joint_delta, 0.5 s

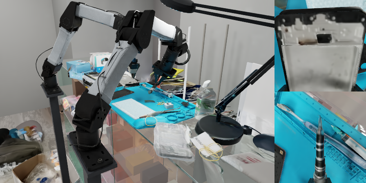R joints 21 136 120 -66 -27 -9, 430 -60 71, -6 46 -89, 52 -74 -42, 14. L joints -43 122 106 -73 4 53, 294 18 95, -4 -6 -100, -99 10 3, 74. Camera -141 -825 371, 48 81 -34, 86 -51 0

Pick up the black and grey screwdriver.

R445503505491359616486 L415595616497488342486
